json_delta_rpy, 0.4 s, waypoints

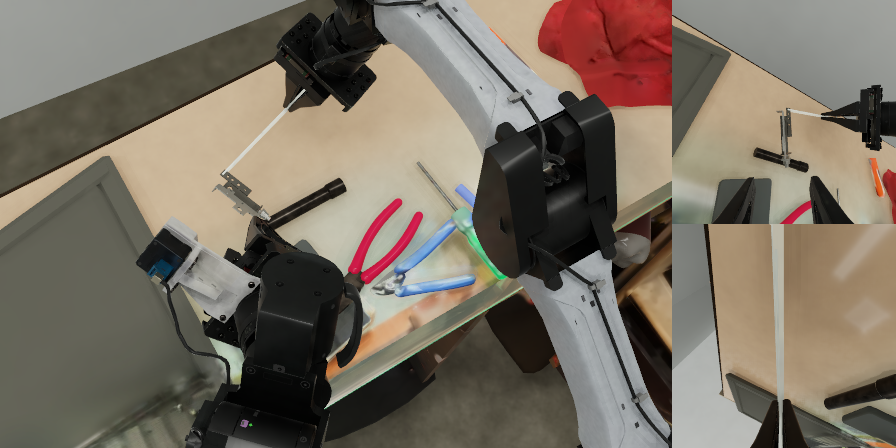R 536 -165 82, 19 47 -86, -87 -33 -37, 5. L 378 -32 163, 84 -17 -52, 17 -83 54, 40. Camera 153 1 775, 31 -18 -94, -51 -86 0

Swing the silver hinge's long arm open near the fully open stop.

{"right": {"position": {"x": 2.9, "y": 4.5, "z": 19.8}, "rotation": {"roll": 2.1, "pitch": -3.3, "yaw": 1.6}, "grip": 0.00}, "left": {"position": {"x": 3.8, "y": -9.4, "z": 7.9}, "rotation": {"roll": -1.4, "pitch": -1.1, "yaw": 0.1}, "grip": 0.42}}
